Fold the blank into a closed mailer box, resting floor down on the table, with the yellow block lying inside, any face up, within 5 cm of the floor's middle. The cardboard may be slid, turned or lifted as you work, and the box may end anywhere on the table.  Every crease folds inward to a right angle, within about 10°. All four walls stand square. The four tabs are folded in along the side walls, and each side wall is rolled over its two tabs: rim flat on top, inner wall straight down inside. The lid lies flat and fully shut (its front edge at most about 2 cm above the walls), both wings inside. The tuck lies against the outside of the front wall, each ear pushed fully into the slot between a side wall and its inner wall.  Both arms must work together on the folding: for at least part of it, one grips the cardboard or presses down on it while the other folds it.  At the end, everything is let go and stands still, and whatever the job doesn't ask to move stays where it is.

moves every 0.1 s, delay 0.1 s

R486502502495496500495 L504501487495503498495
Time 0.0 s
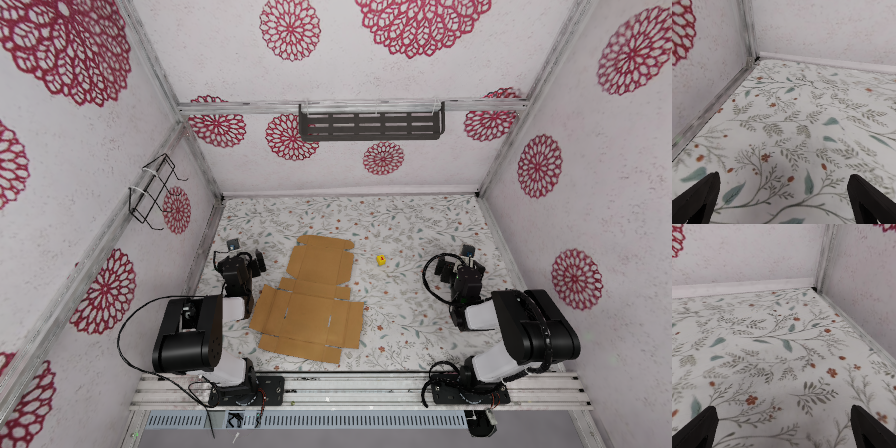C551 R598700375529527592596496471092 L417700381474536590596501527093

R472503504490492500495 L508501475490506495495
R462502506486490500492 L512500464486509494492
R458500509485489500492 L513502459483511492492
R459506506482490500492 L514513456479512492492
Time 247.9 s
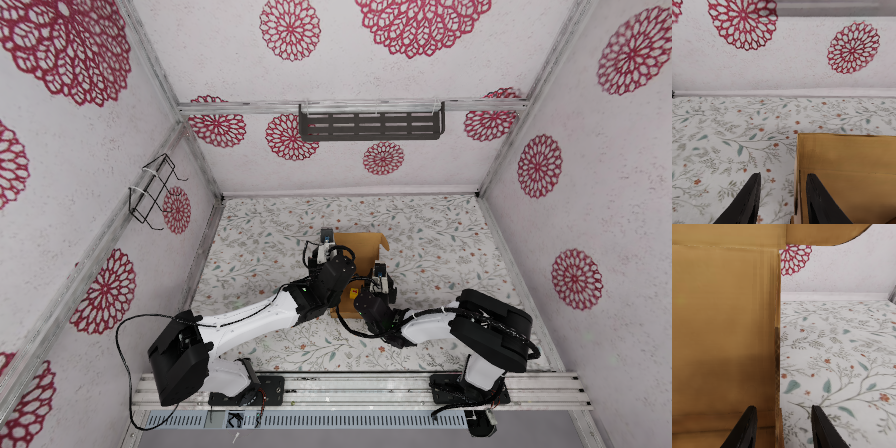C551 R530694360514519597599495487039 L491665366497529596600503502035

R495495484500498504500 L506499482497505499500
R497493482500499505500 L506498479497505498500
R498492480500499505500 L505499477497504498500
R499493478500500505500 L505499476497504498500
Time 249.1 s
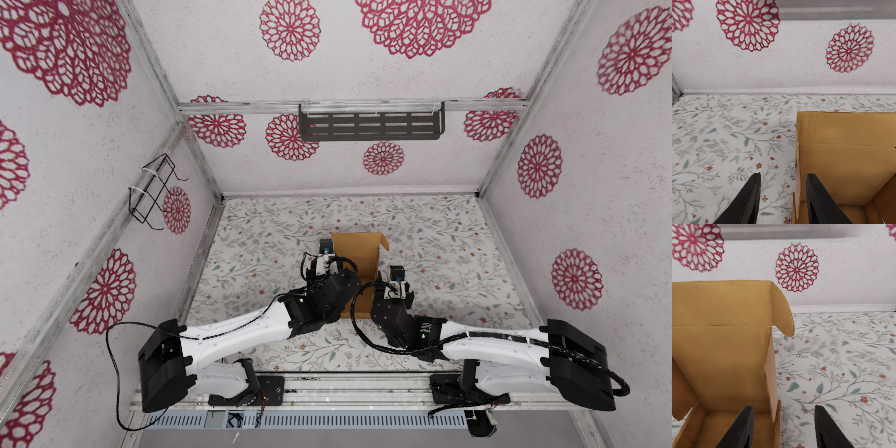C551 R533673347500520598600502500043 L491662356497528596600503503035

R504473491491479496500 L506506496497505498500
R502467491491478498500 L507506496497505498500
R501468490492479499500 L507506496497505498500
R497479491493482499500 L506506496497505498500
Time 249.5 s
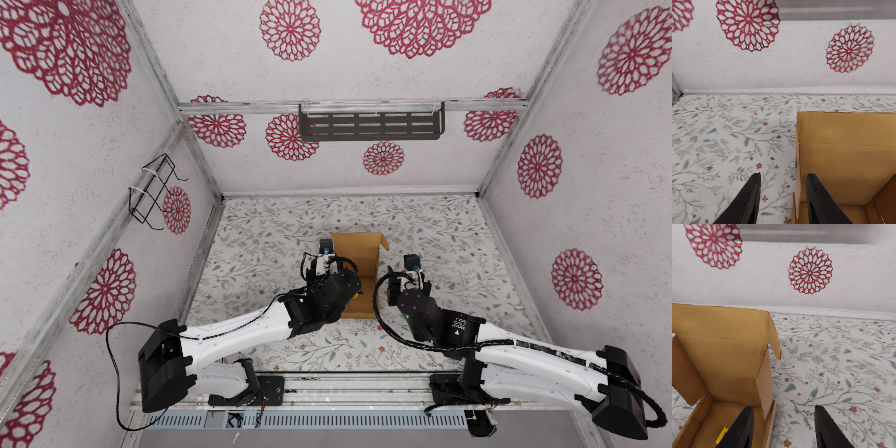C551 R539662345487525596599500513043 L491662356497528596600503503035

R491496499494482498500 L507506496497505498500
R489508508495482498500 L507506496497505498500
R488507507496485500500 L506506496497505498500
R485505507498484503500 L507506496497505499500
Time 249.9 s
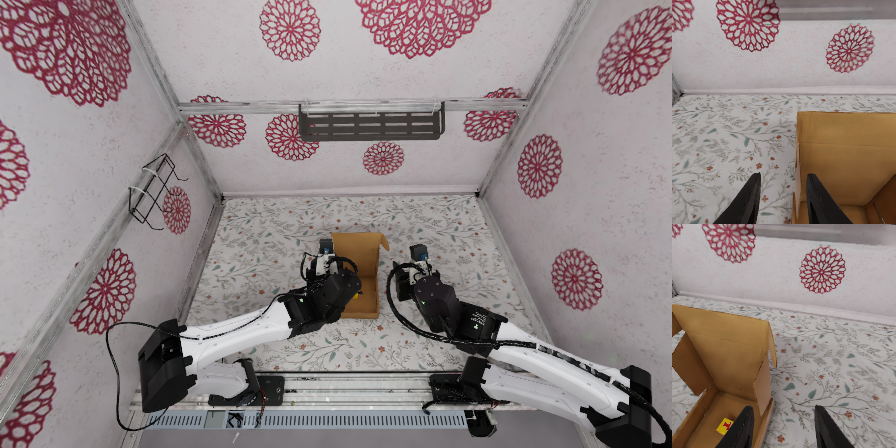C551 R541659347480531593597497522043 L491662356497528596600503503035

R482503507499484505500 L507506496497505499500
R484502509500485505500 L507506496497505498500
R485499505501487506500 L507506496497505498500
R484496503502487506500 L507506496496505498500
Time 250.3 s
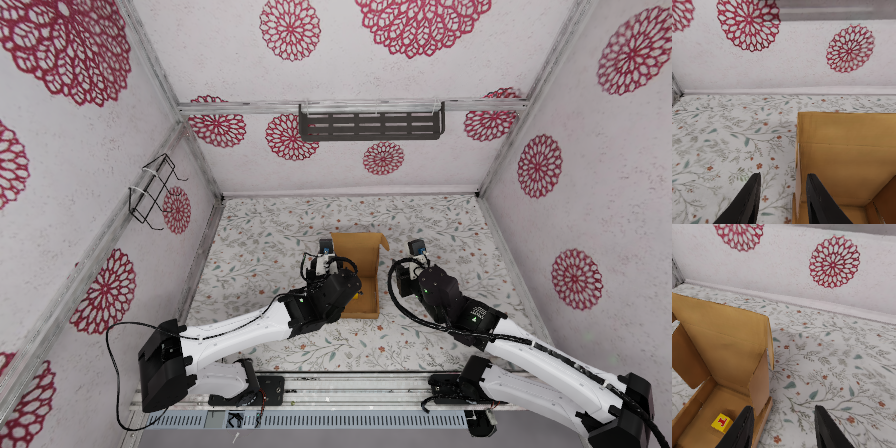C551 R541662351473534590595496530043 L491662356496528596600503503035

R485495503502488507500 L507506496496505498500
R487495505502489506500 L507506496497505498500
R487496506502489506500 L507506496497505498500
R486496506502489506500 L507506496497505498500
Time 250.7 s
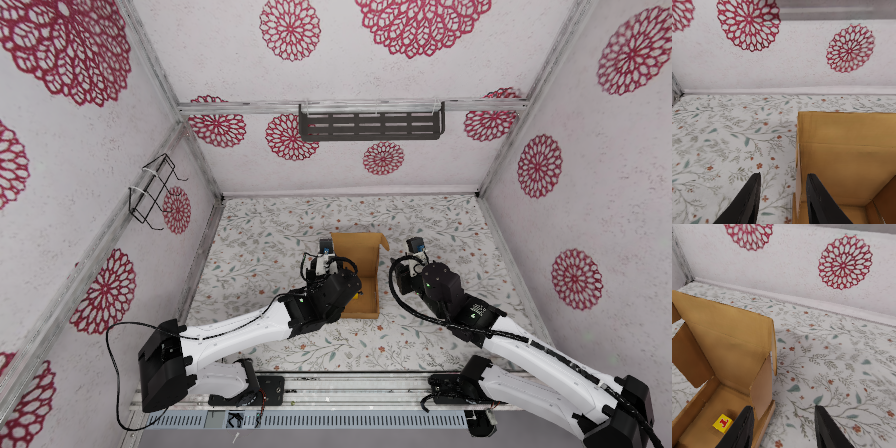C551 R540663353468534588594497535043 L491662356496528596600503503035

R487495503502490506500 L507506496497505498500
R487493500502491506500 L507506496497505498500
R488492498502492506500 L507506496497505498500
R490492498502493506500 L506506496497504499500
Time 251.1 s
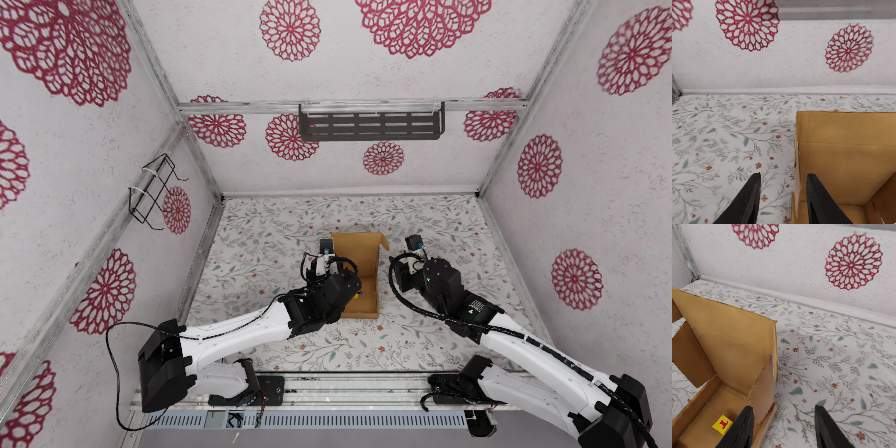C551 R539664354465535587592497538043 L491662355498529596600503502035

R491492498502494506500 L504506497497503500500
R491492498502495506500 L501505498
R491492498503495506500 L500505499
R491492498503495506500 L500504499
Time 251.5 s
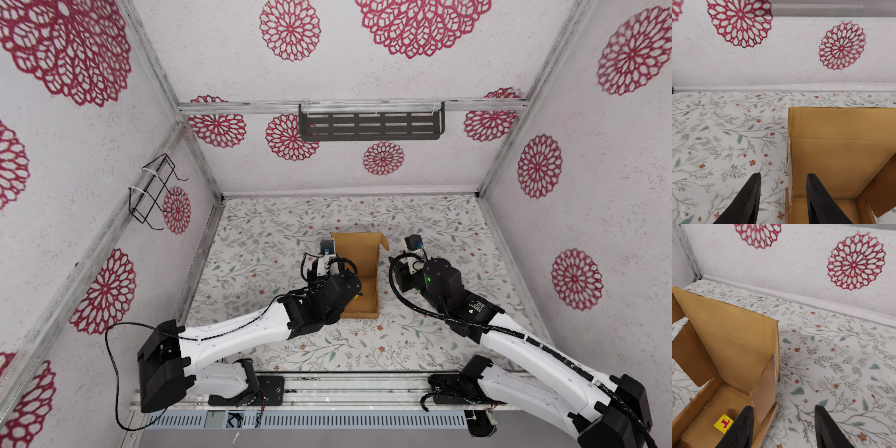C551 R539664354464535586592498539043 L493662355501530595600501499035

R491492498502495506500 L499503500
R491493498502495506500 L499503500
R491493498502495506500 L499503500
R491493498502495506500 L499503500
R491493498502495506500 L499503500
R491493498502495506500 L499503500
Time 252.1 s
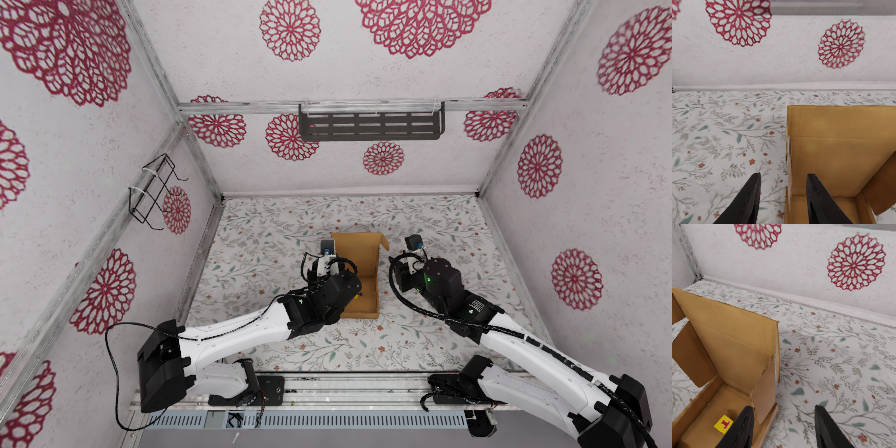C551 R539664354464535587592498539043 L493662355501531595600501499035

R492493498502495505500 L499502500
R495494498502497504500
R498495499501498503500
R500497499
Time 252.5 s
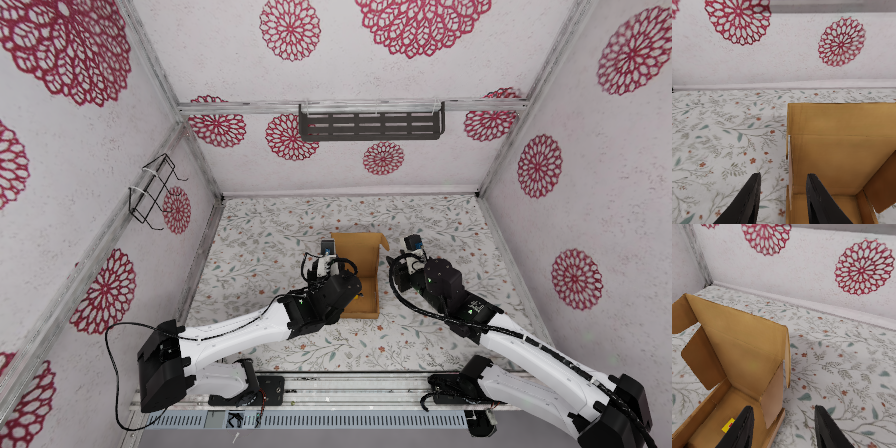C551 R537663354460532586590500543043 L493663354501531595600502498035

R500497499
R500497499
R500497499
R501497499
R501497499
R501497499
R501498500
R501498500
R500498500
hold
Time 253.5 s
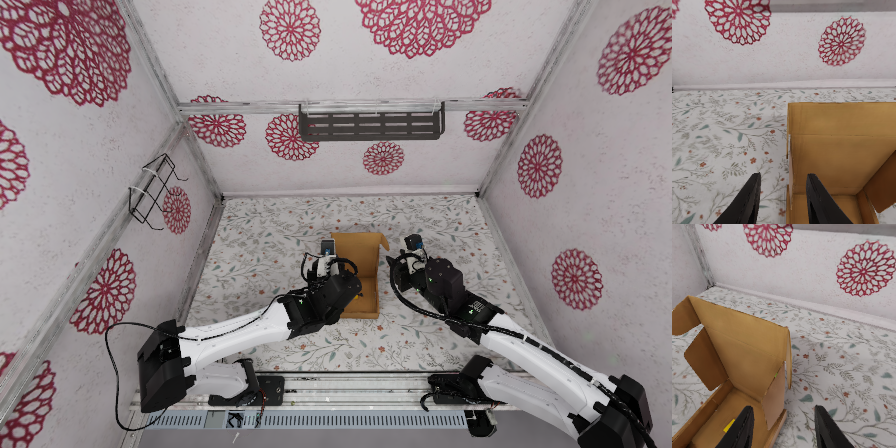C551 R537662354459532585590501543043 L493663354501531595600502498035

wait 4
R497502508501499500500 L496500501500506499495
R494505517502498500500 L492499501501511499495
R491508525502498500500 L489498501501516499492
R489510528503496499500 L490493503502519498492
R489505521504496499495 L495492503502521499492
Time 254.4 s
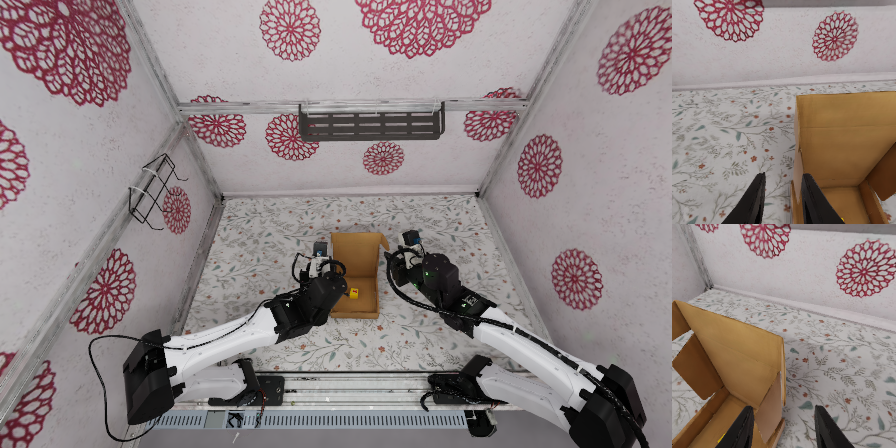C551 R536665359459531585590502543043 L489664354509533594599501490027

R490499516504496500495 L498494502502523500492
R490497511504497500492 L500496501502524500492
R491497511503498500492 L500496500503524500492
R494497509502499500493 L501496499503525500493
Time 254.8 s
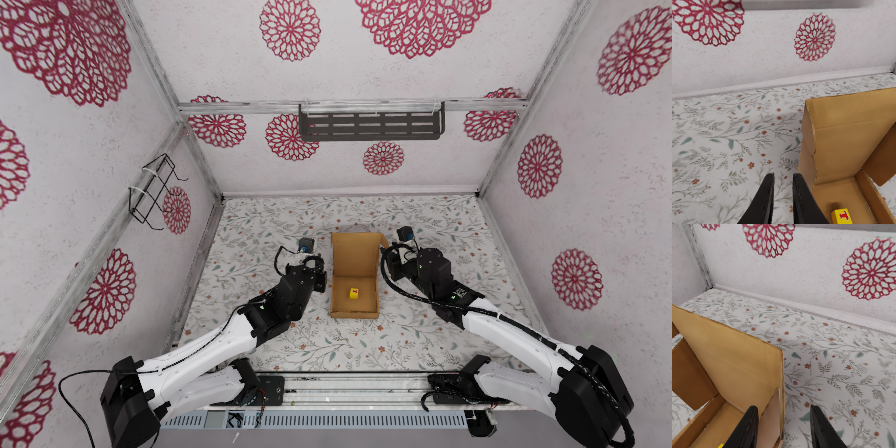C551 R533667364457530585589501545035 L484663355525533591596499473015

R496495506 L502495499503525499494
R497492504503499500492 L502494498503526499495
R498492504503499500495 L502494497503527499495
R498493503502499500492 L502495495504527499500
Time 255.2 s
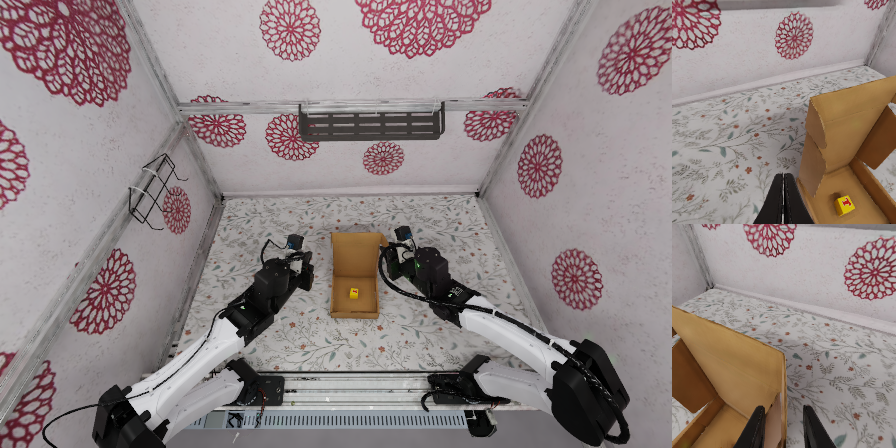C551 R533668365456530585589501546026 L479663357541533585590498457002

R498494503502500499492 L503495494504528499500
R498495503502500499492 L504496492504528499500
R498495503502500499492 L503495492504528499500
R498495503501499499493 L508499496503528501500
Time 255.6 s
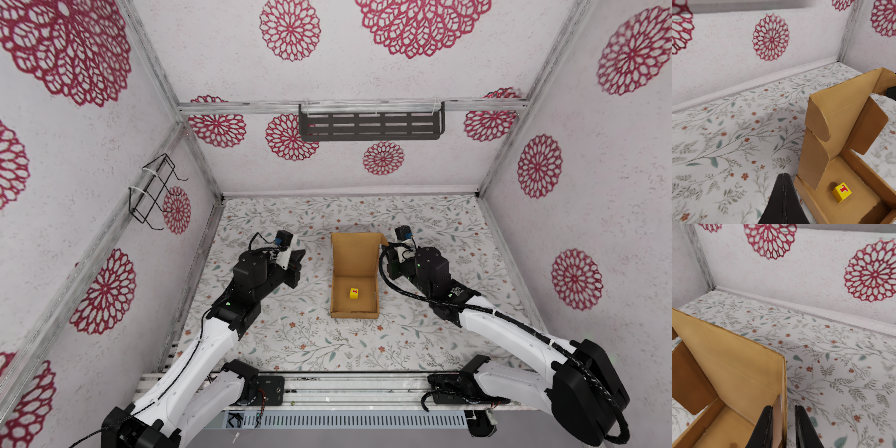C551 R532667365456529585589502546015 L475662357557531576581497441000

R498496502501499499494 L513502501502527503500
R498496502501499499495 L516500504503527503500
R498496503501500499495 L515496506505526503500
R498496503501500499495 L512494507505524503500
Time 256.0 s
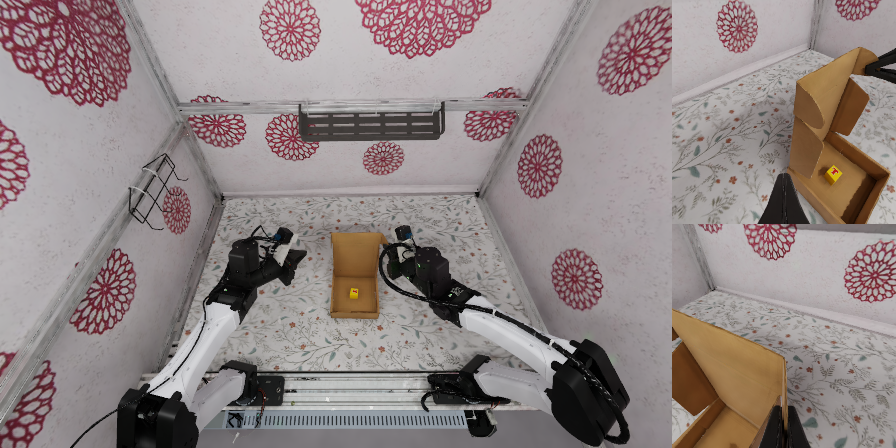C551 R532667365455529585589502546004 L477666359571536561567495426000

R499496503 L511496507505524503500
R500498503 L510498507504523503500
R500498503 L509501507504523503500
R500498503 L508502507503523503500
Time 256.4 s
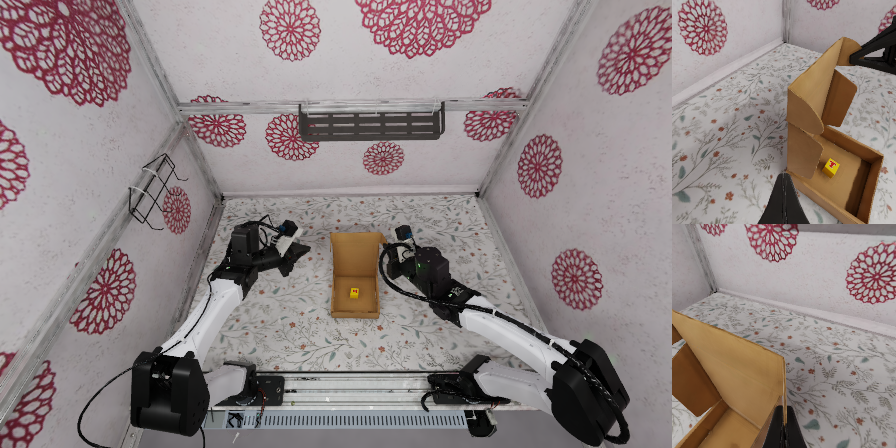C551 R532667365455528585588502547002 L479667363580538547551497414000

R500498503501500498506 L507503507503522503500
R500498503 L506503506502522503500
R499498503 L506505505502522503500
R499498503 L506506504501522503500
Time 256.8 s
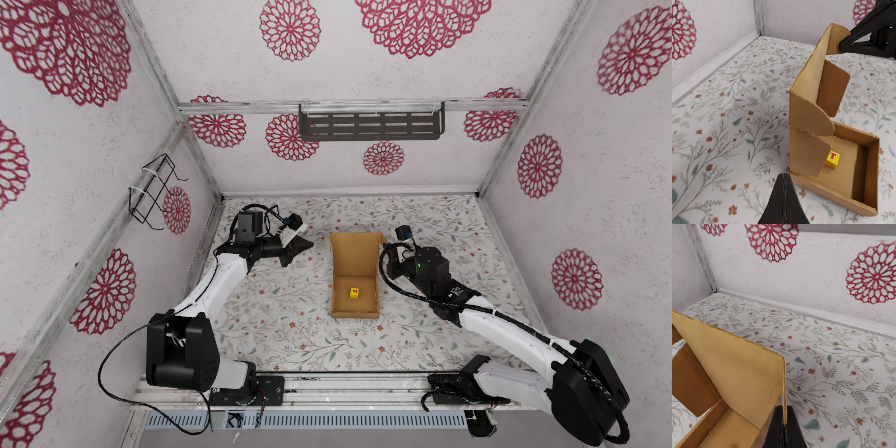C551 R532667365455528585588502547002 L481669368585542531534500406000

R500498503 L505507503500522502500
R500498503 L504508502499522502500
R500498503 L504508502499521501500
R500498503 L502506497498516500500
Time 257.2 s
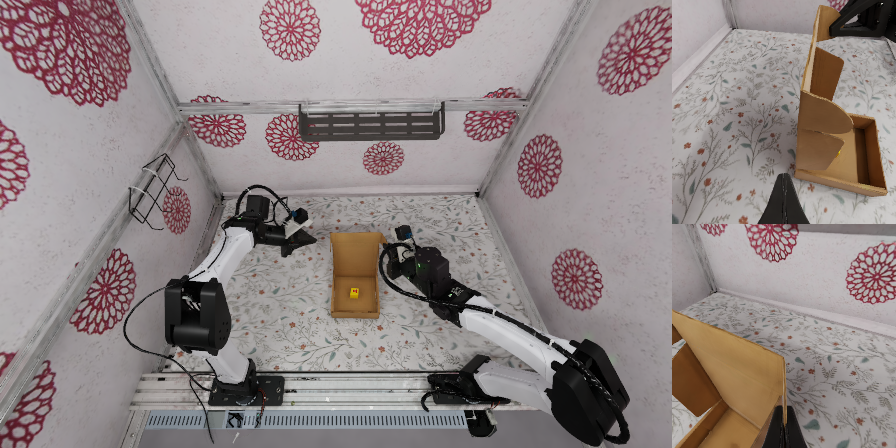C551 R532667365455528585588502547002 L482672373587548515516502401000

R500498503 L502505495498514499500
R500498502 L502503495497514499500
R500498502 L503501500498513498500
L502502498497510497500
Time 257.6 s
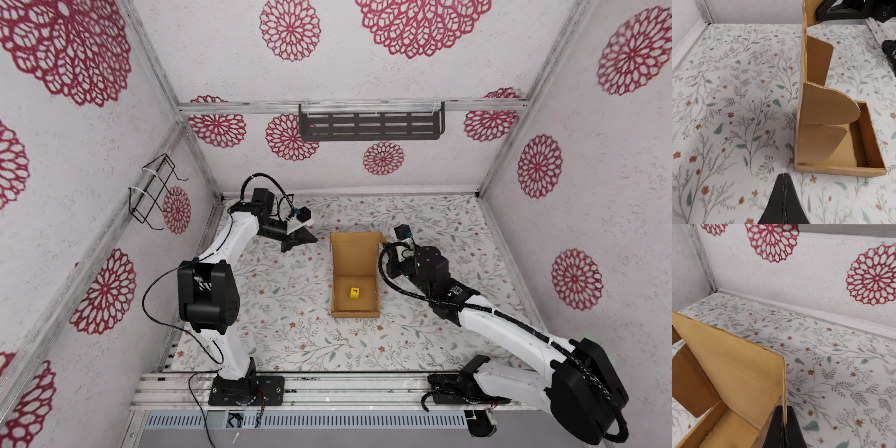C551 R532667366455528585588501547002 L483674375586551504503503400000

L503504495496509498500
L503502496496510498500
L504502501497511498500
L504505500496510499500
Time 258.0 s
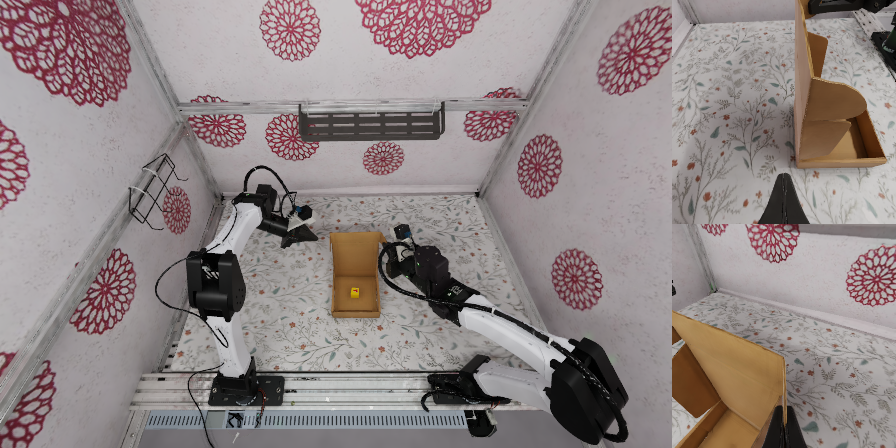C551 R532666366455528585588501547002 L483675377585552497494503400000

L503505495495507498500
L501503492495505498500
L501501492496503498500
L501501495496502498500
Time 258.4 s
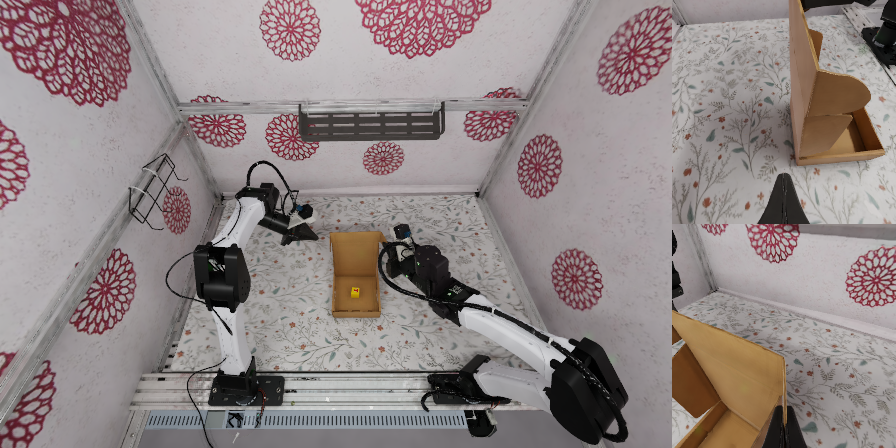C551 R532666366455528585588500547002 L483676377585553491488502401000

L502502497496501498500
L502502497496501498500
L502502498496501498500
L501502498496501498500
L501502498497501498500
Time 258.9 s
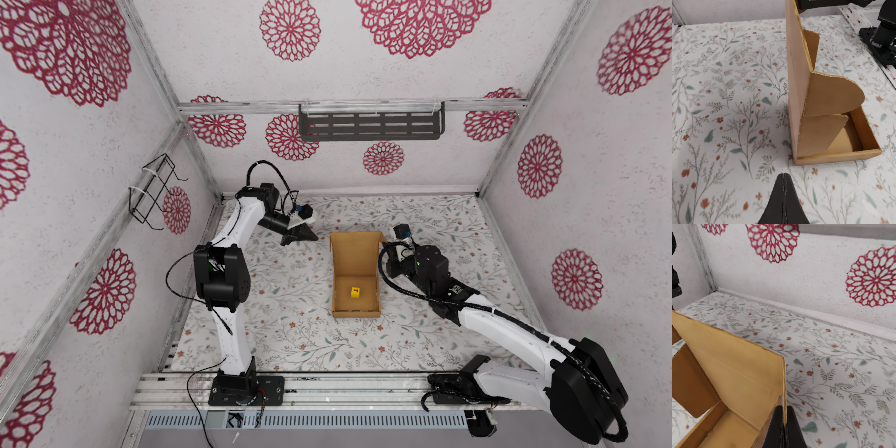C551 R532666366455528585588500547002 L483675377584553490488502401000

L502502498497501498500
L502503498497501498500
L502503498496501498500
L501503498496501498500
L501502498497501498500
L510503499497501498500
L519503499497500498500
L527504500497500498500
L531505499496500498500
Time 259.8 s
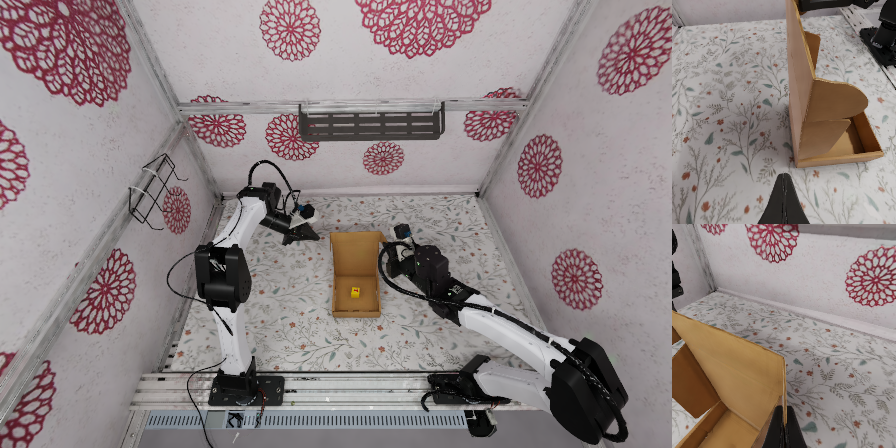C551 R532666366455528585588500547002 L485676377584553490487502401000

L530502500497499498500
L527501501498498498500
L519499501498498498500
L516497499
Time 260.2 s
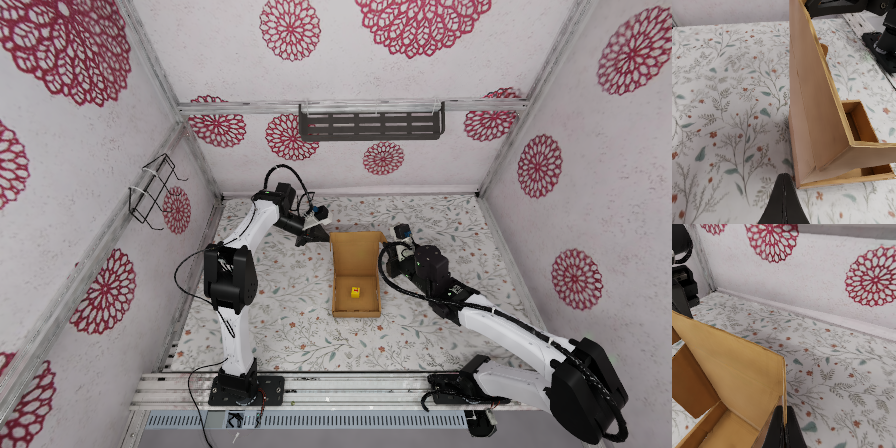C551 R532666366455528585588500547002 L494678377584553489487500401000

L514494497
L511494496
L511493494
L510491494
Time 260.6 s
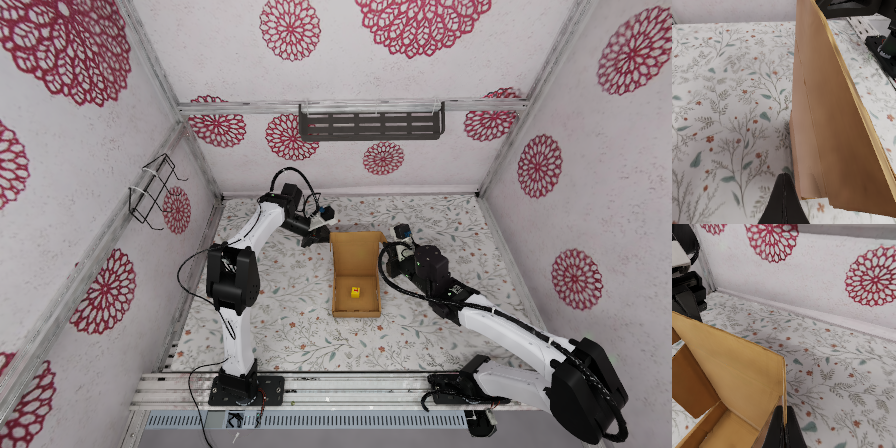C551 R532666366455528585588500547002 L498679377584552489488498401000

L511491493
L509492494
L507492492
L504493491
